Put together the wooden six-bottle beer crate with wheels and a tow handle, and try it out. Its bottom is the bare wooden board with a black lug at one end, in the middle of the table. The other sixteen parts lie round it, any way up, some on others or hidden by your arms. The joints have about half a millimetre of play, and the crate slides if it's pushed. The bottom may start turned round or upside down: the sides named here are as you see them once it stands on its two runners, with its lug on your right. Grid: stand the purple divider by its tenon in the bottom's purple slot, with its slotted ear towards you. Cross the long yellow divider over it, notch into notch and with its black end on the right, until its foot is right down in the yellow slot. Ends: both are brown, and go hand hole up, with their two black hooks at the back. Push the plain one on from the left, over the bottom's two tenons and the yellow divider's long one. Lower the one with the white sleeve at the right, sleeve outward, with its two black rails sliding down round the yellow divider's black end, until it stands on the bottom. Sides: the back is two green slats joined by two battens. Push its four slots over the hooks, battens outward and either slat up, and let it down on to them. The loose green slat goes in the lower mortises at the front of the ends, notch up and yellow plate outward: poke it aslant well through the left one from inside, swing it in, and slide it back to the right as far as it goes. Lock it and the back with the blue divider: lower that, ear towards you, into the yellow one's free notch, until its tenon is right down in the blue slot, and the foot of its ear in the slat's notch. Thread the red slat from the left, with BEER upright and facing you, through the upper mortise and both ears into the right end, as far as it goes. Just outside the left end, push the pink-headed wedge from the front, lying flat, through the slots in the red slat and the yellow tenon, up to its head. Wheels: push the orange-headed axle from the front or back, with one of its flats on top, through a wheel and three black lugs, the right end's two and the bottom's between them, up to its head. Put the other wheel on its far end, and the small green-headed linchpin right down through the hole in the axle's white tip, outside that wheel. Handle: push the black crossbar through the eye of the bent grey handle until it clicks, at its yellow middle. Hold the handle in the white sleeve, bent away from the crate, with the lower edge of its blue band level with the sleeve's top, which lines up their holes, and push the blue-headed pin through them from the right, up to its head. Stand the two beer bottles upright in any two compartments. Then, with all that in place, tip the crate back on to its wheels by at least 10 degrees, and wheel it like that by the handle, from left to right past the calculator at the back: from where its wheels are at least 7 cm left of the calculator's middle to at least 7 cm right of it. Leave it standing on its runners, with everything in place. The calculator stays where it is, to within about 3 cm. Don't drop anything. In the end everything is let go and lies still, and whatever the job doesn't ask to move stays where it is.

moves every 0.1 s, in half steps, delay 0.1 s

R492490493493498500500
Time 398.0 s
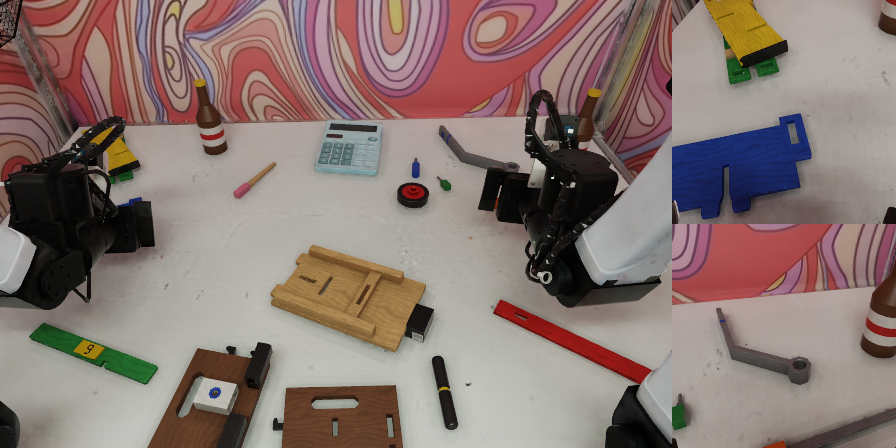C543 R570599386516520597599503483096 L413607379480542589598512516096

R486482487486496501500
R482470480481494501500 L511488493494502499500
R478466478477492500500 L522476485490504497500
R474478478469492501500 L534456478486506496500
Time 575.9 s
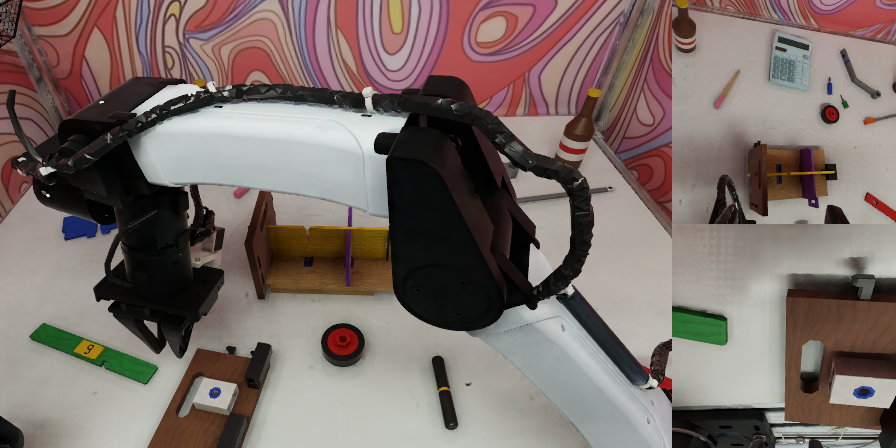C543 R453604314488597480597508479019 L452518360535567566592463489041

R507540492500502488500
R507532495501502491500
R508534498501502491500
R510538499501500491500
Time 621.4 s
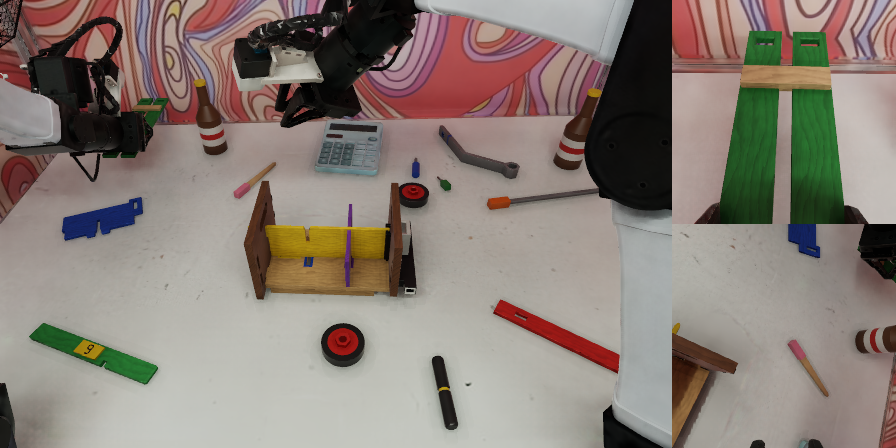C543 R482570379434572522471449581019 L406602431501551586600501498056

L558380480516512500490
L554386478514512499490
L553392477513514498490
L555398477511516497490
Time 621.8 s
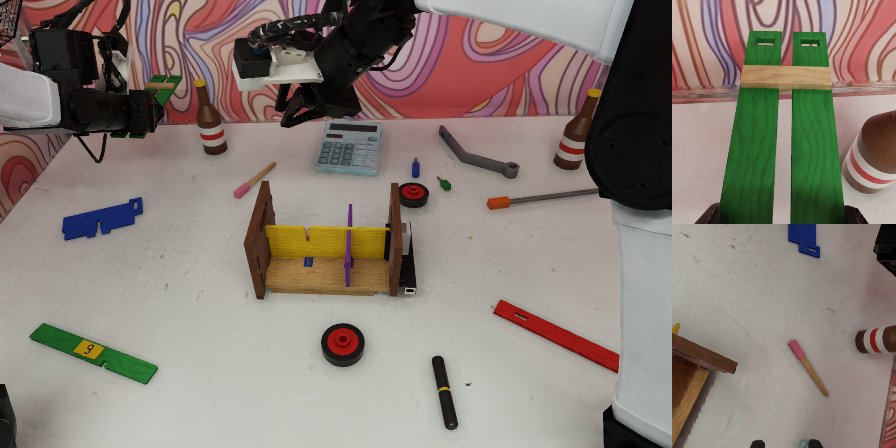C543 R482570379434572522471449581019 L415590429507548588600501492056

L559398479511520497490
L565394484509526496490
L567386488510530494490
L573376487513536494490
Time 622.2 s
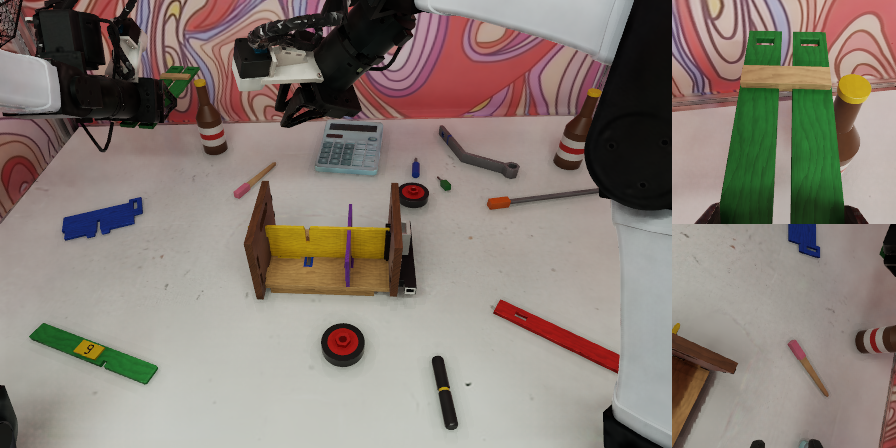C543 R482570379434572522471449581019 L424585427515549586599499483056

L577372480511538493490
L570380476511536493490
L573380471509538492490
L573384462509538492490
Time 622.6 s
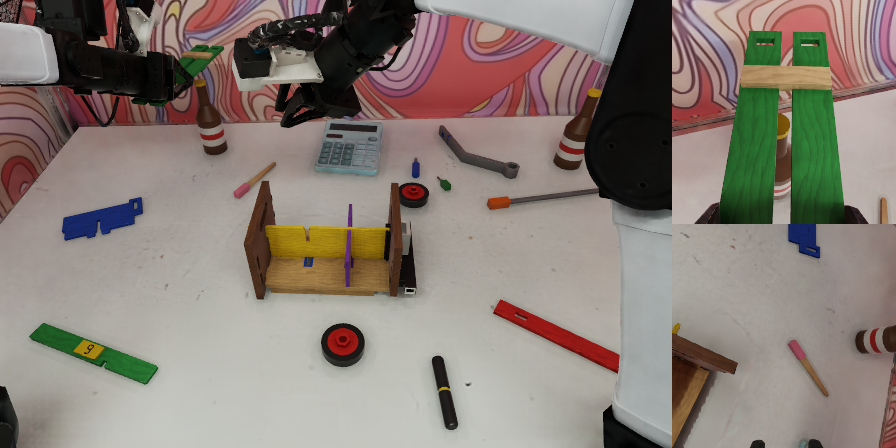C543 R482570379434572522471449581019 L433575426530548583595496468056

L574386457509538492490
L571408446501540491490
L567432440493542489490
L550472434479538488490
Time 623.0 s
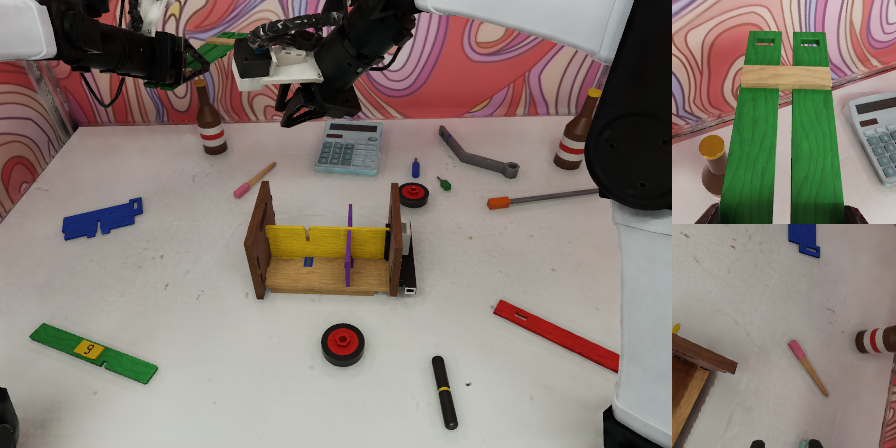C543 R482570379434572522471449581019 L443568423545548575588491454056

L538506432472534488490
L525506445477524491490
L523520444474524489490
L523530444469524489490
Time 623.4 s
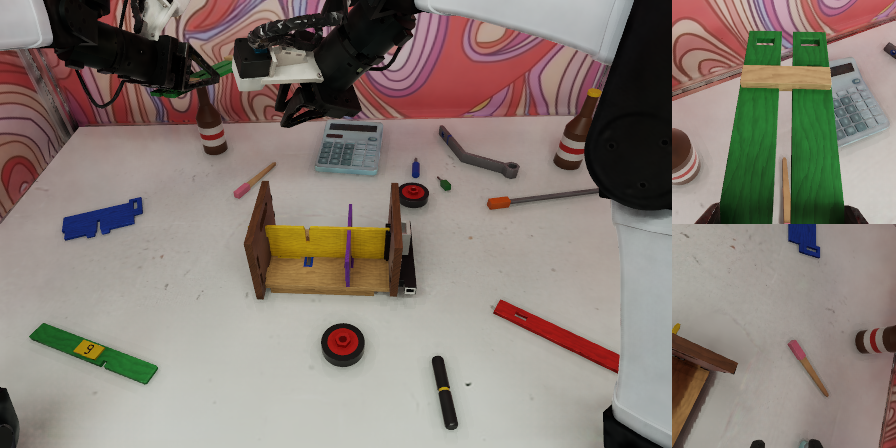C543 R482570379434572522471449581019 L448572415556556561581480445056

L519520456476520490490
L518526450472520488490
L518524441468520484490
L520524433464522479490
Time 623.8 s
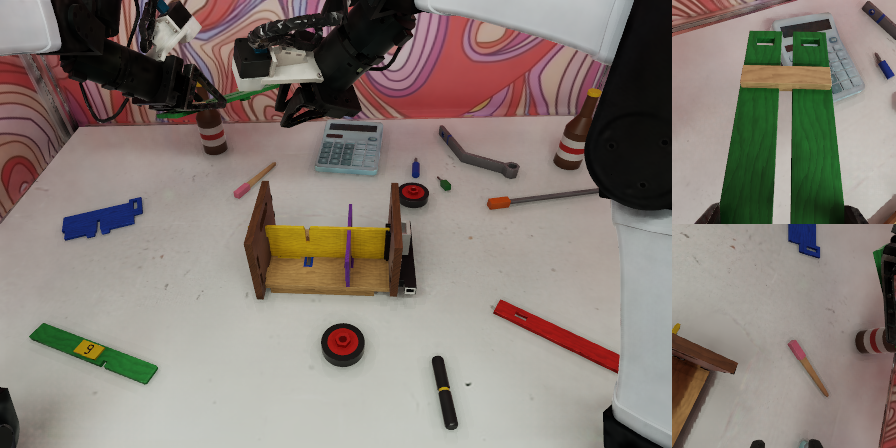C543 R482570379434572522471449581019 L451580409562563547575468443056

L519526428460522477490
L518520425457520475490
L519512423456520472490
L520500426457516470490
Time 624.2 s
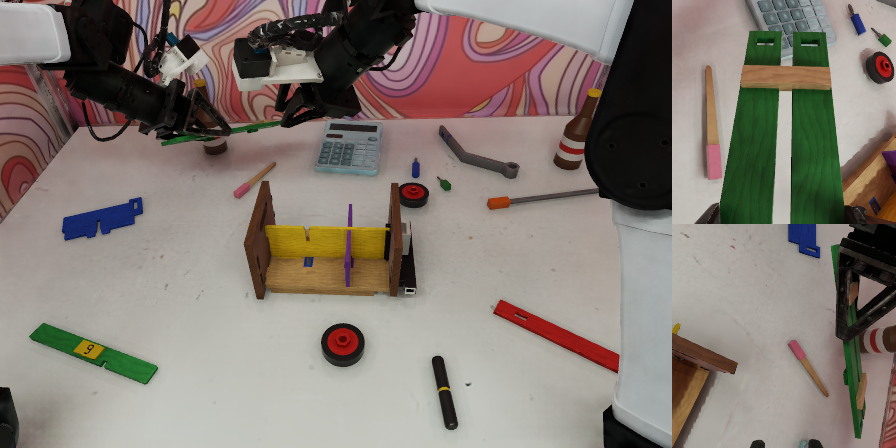C543 R482570379434572522471449581019 L453588400570566527568450446056

L518492429462514471490
L514484441468510475490
R502500504497504501500 L513478450473508475490
R504502509497506501500 L512474456475508476490
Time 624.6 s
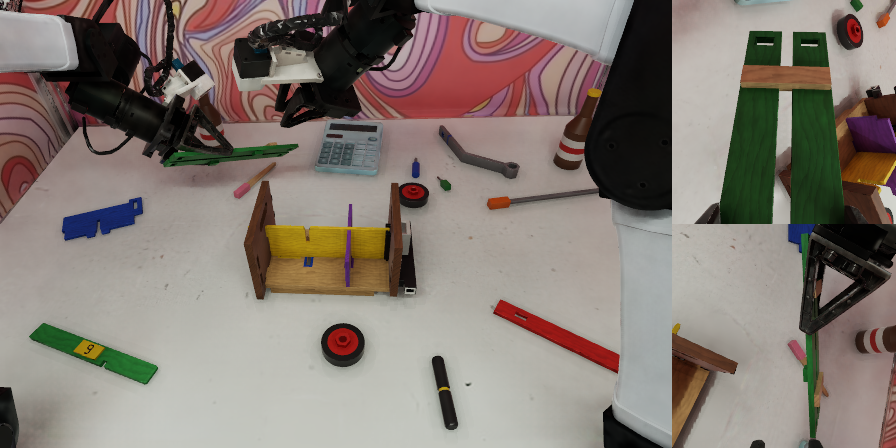C543 R482570379434572522471449581019 L455592391577563511560435454056

R505502512496506500500 L509474461478506478490
R506502513496508500500 L508472466480504479490
R506506513494508499500 L506472469483504481490
R506514513492510498500 L506472469482502480490
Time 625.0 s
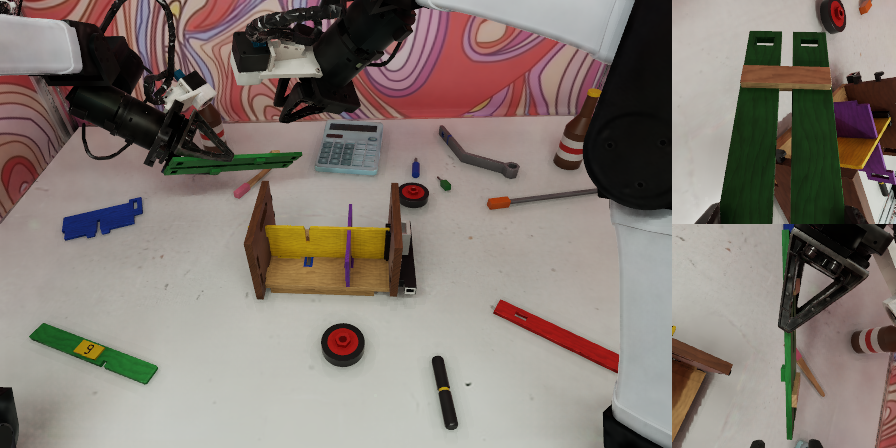C543 R482568379434572522472449581019 L457592388580559504555427459056

R507516516489510498500 L505472471482502480490
R507516516491512499500 L504472472482502480490
R508516514492510498500 L504470477487502483490
R509514512495508497500 L505470484490500485490
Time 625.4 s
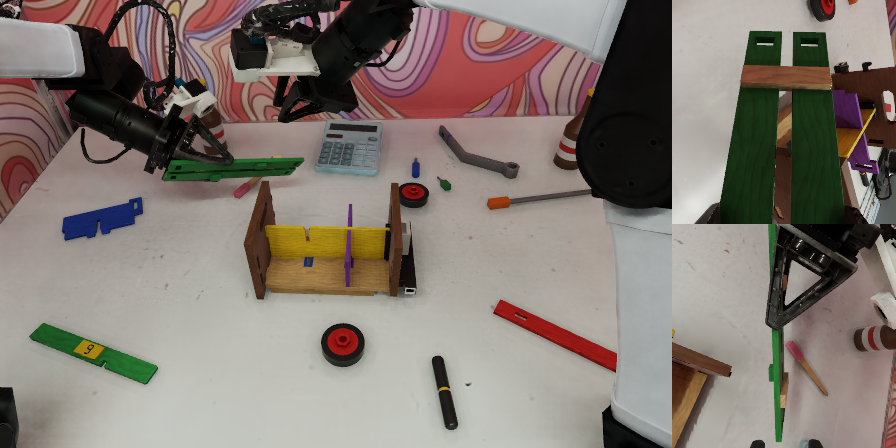C543 R482568380434572522474451583019 L457593385583556498552422464056

R509514512497506498500 L503468488495500485490
R509514512497506498500 L503468490496500486490
R509514512497506498500 L501468491495500488490
R507514511497506498500 L501470491497500489490
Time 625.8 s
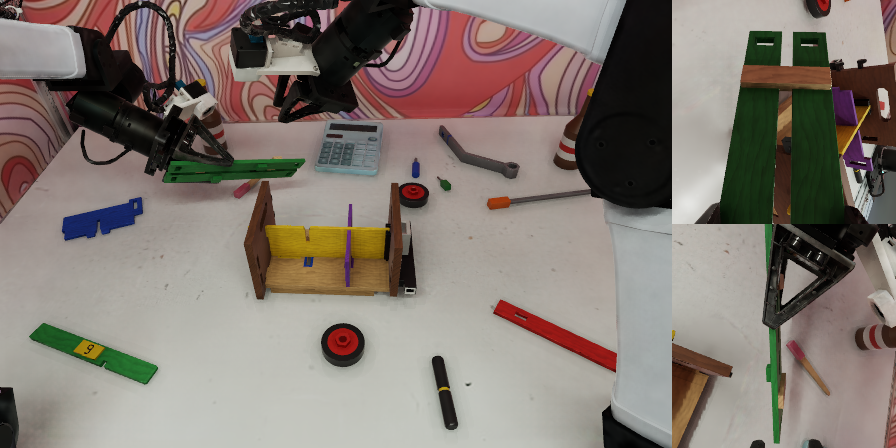C543 R482569380434572522475452584019 L457592384584555497550421466056

R506510510 L501474494499498490490
R503506506 L501482494500500493490
R502502504 L501486494
L500490496
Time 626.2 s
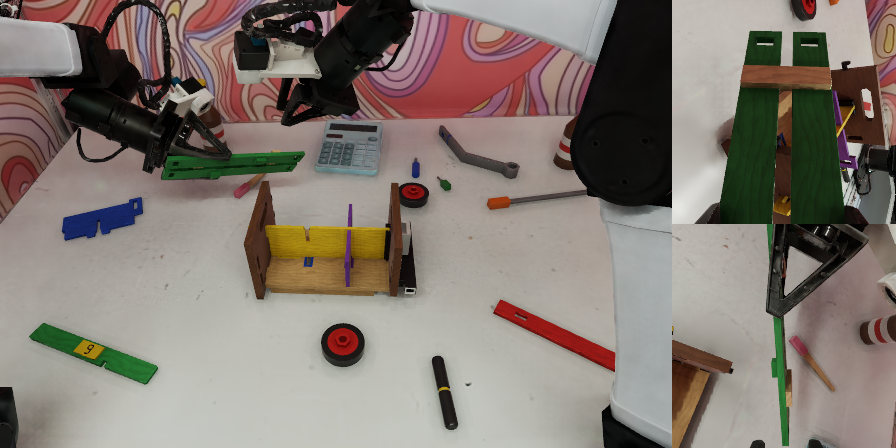C543 R483570381435573522477454586019 L458590383586551497547418467056

L499492497
L500494500
L500494500
L500494500
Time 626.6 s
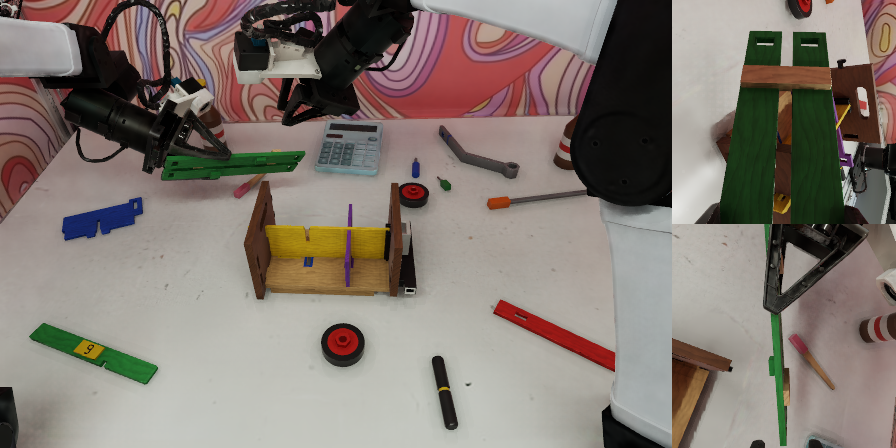C543 R483570381436573522477454585019 L458590383586550496546418467056

L500494500
L500494500
L500496500
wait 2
L499504502
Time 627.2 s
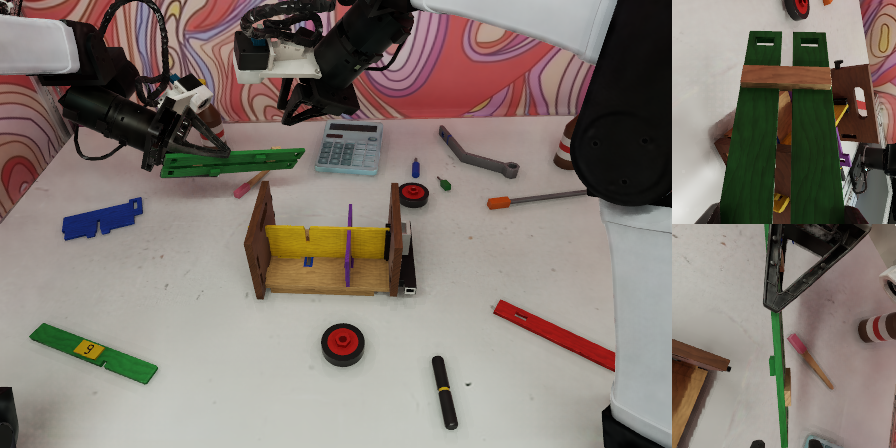C543 R483570382436573523477453585019 L458589383586550497546418466056

L500504500
L500504500
R479518500503496499517 L500504500
R456536500503492499517
R439556501504490500509 L498504499
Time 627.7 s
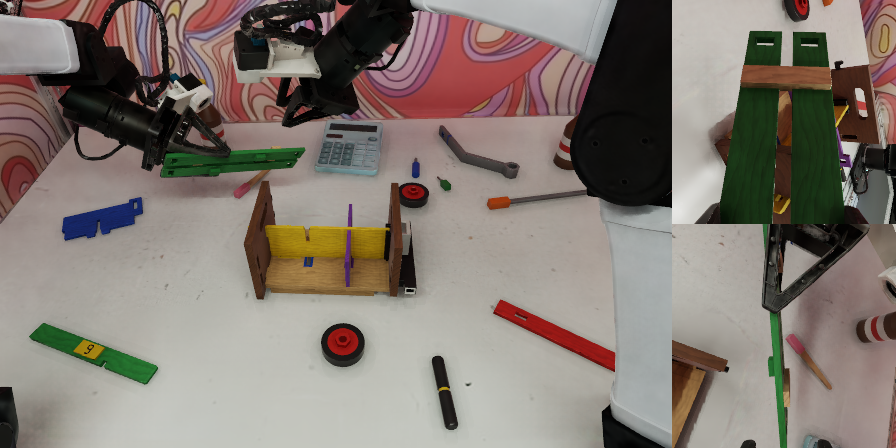C543 R482570382435573523477452585031 L458589383586550497546418466056

R431570499504488498500 L498504499
R434568498504490498500
R453542501504492500500
R463532504 L498504499
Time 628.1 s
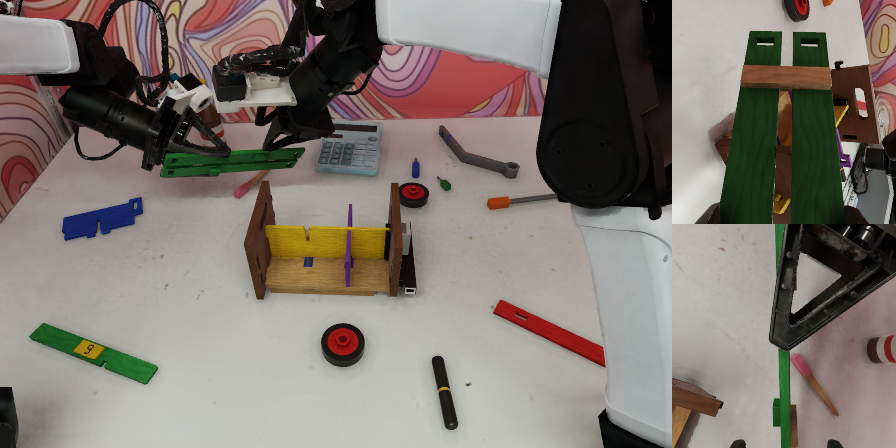C543 R474579383435573521473452583035 L458589383586550497546418466056

R469528505
R467532504
R468536500
R470530499
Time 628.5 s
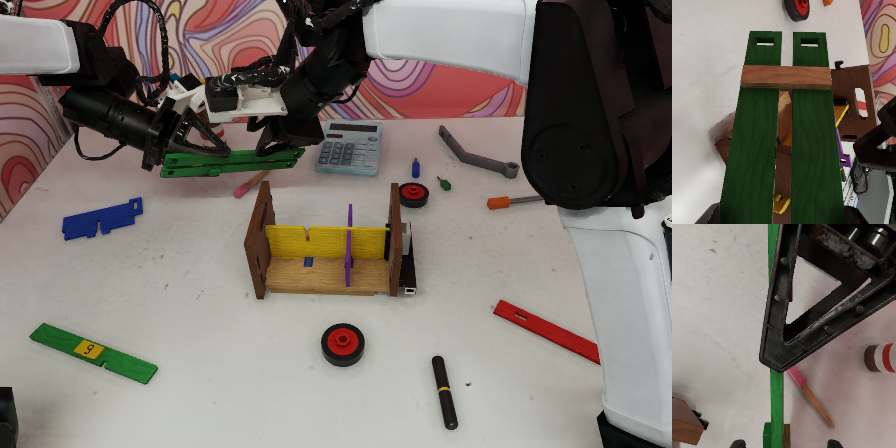C543 R471583384434572522473450582035 L458589383586550497546418466056

R473522498
R473516498
R472514500
R472514500
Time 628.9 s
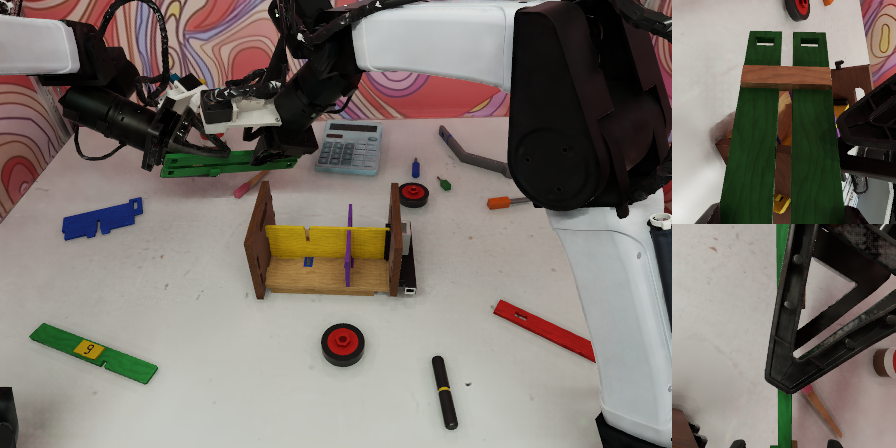C543 R469586385434572521472450582035 L458589383586550497546418466056

R475510499
R479504500
R482496499
R483494497
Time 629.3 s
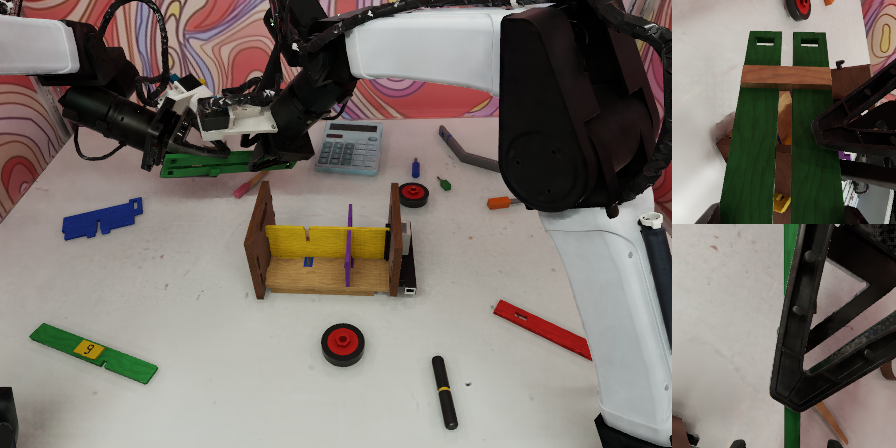C543 R467589385435573521472451583035 L457589383586550497547418466056

R483496497
R483496497
R486498496
R492500498
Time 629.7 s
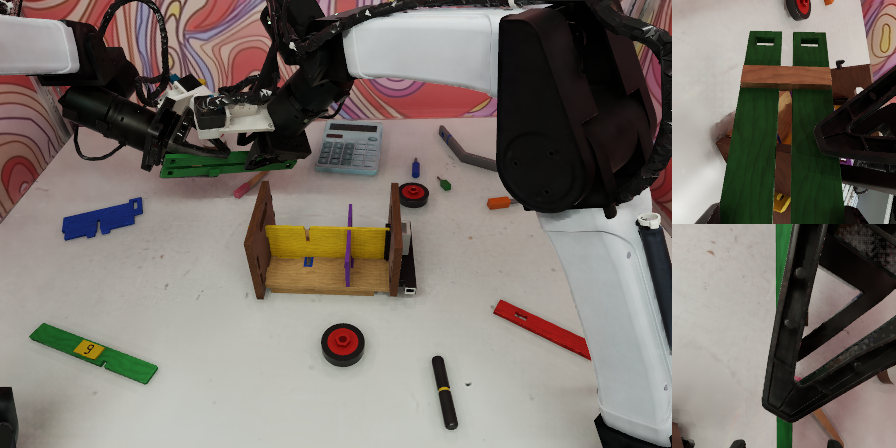C543 R466588385434572521472450582035 L457589383586550497547418466056

hold
hold
hold
hold
R500500500498502499464
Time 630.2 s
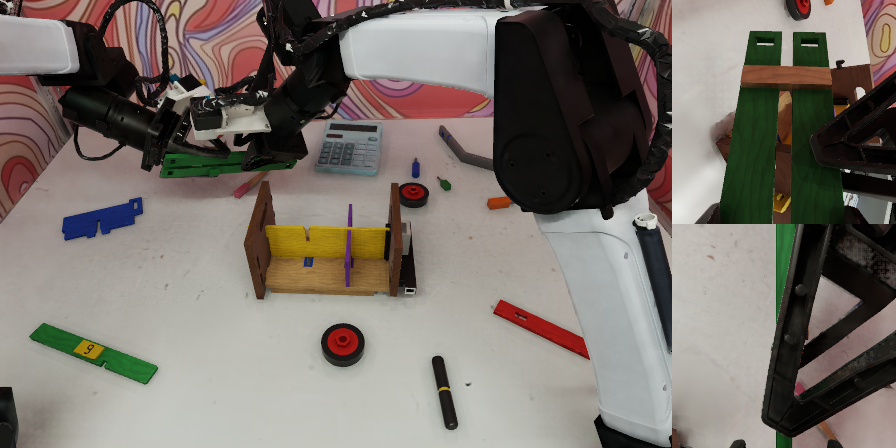C543 R465588384434572521472450582035 L457589383586550497547418466056

R500500500498502499464
R500502500498500499486
R502500501500502500495
R502500501500502500495
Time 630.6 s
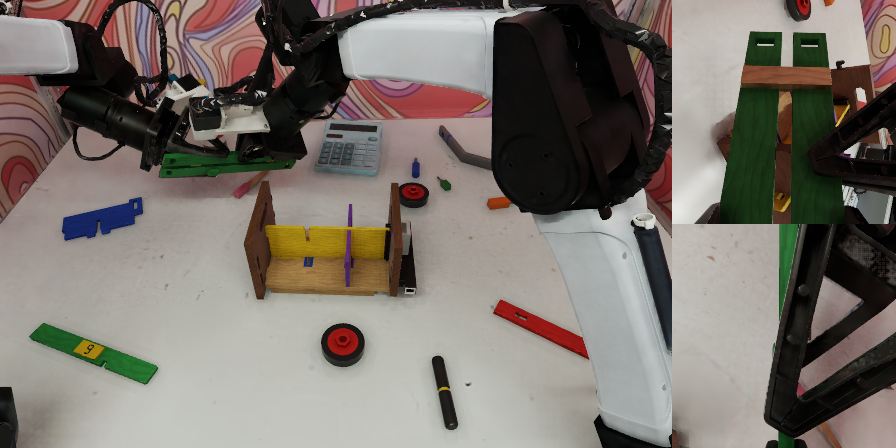C543 R465588384434572521471450582006 L457589383586550497547418467056

R502500501500502500495 L503502499
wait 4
L502502501499500502529
L500502500499500502529
L500502500499498502525
hold
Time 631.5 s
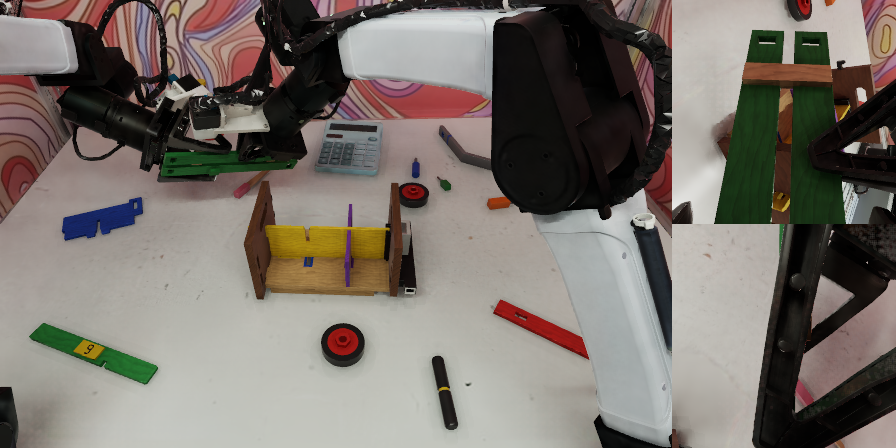C543 R465588385435573522473451583006 L457589383586551497547418467083

R500500496
R500500496 L501496503
R499498495 L501496503
R498494496 L501496503
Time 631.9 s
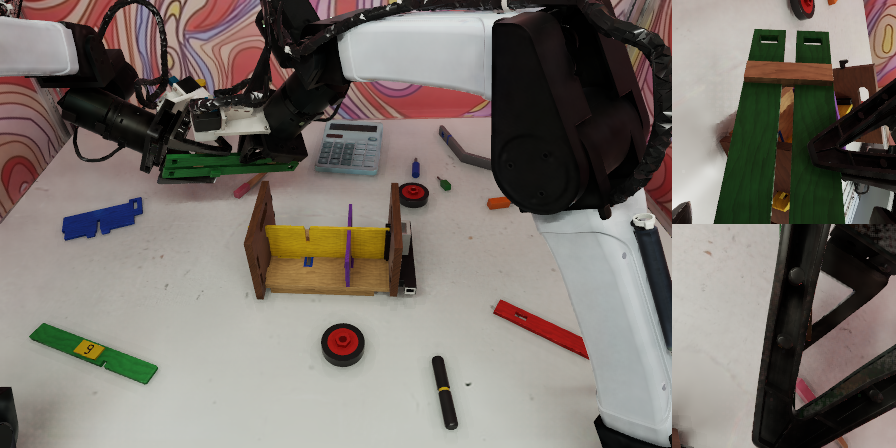C543 R465589385435573522473451583006 L457590383586551497547418467083

R498492496 L499494502
R499492497 L500496500
R499494497 L500496500
R499494497 L481484501
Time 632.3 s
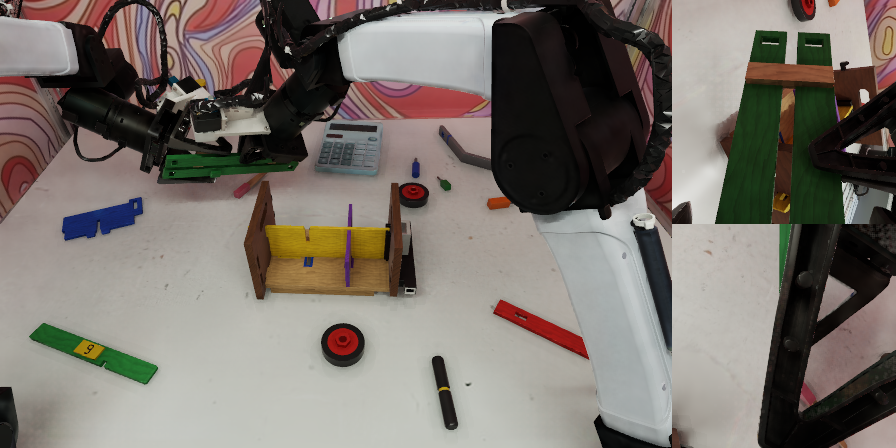C543 R465589385435573522473451583006 L457590383586551497548418468083

R499494497 L463474499501502498500
R499494497 L443458499
R499494497 L425452502
R513502505495504497495 L445476496
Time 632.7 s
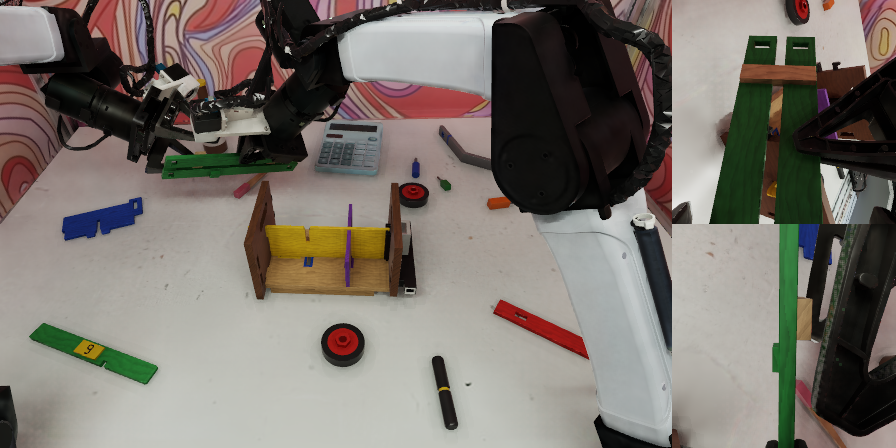C543 R465589385435573521472451582006 L452584384586551499548419466083

R525510512489510491495 L471502486494504499500
R545524515479518485495 L495514481491506499500
R560532521473526479495 L504516486494506499500
R570548522468532475495 L503514490494504499500
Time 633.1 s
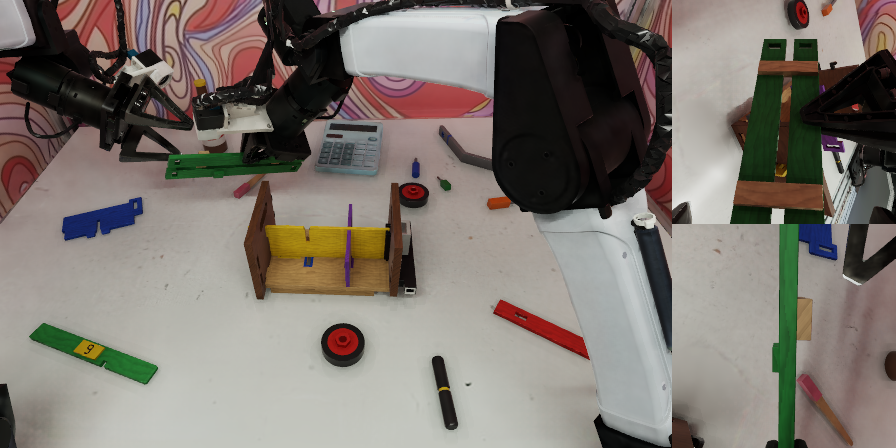C543 R468588384437575520473454585006 L446580385586551501548419466083

R576566521464536470495 L502514492494504499500
R570570511464534470495 L515502486502498504500
R563564507468530472495 L528488479511490509500
R560554505471528474495 L541470478523484516500
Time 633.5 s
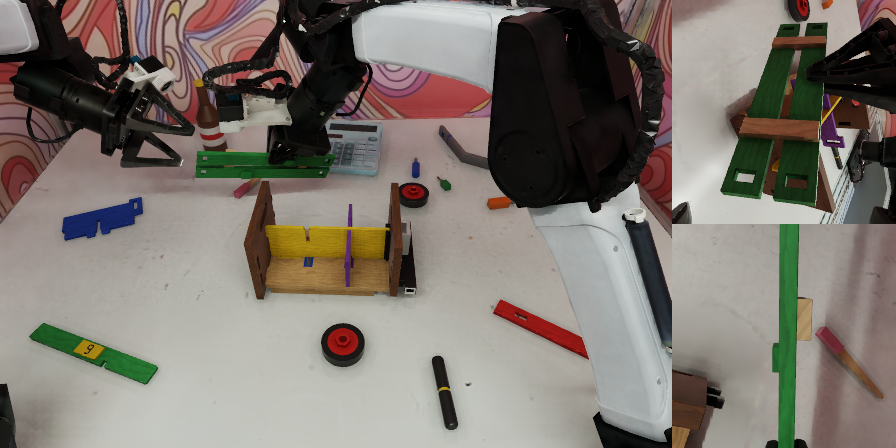C543 R476592387446582517480468593006 L447583382586551498548418468083

R557548505473526475495 L544438488540478519500
R560546505475526476495 L546430501549472519460
R561548503473526475495 L545444506548466521460
R563548500474526473495 L548460509546462520460
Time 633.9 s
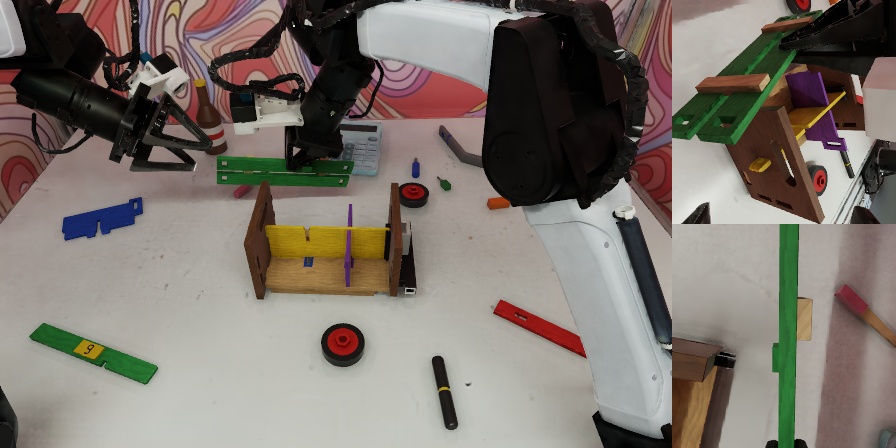C543 R483595387454588513487478597006 L455579373580559509557428462054

R560546500474526473495 L549464515548460521476
R562546497474526473495 L546462520552458519486
R563544495474526473495 L543460525553456517500
R565544492474526473495 L534460529550458513500
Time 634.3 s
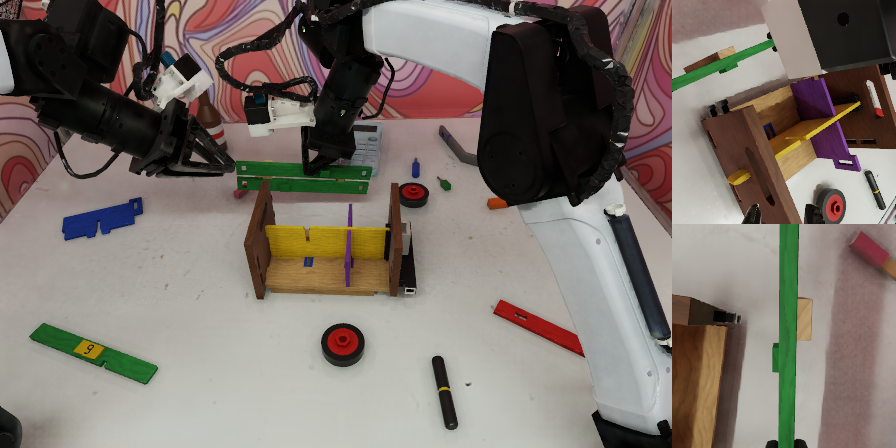C543 R489597387462592509495488599006 L465580366570566527570443457021

R567542488474526473495 L528460532548460509500
R548542473479520476495 L520460533544462507500
R530540460485514482495 L521460528542464504500
R521536464488508484495 L520460525540466503500
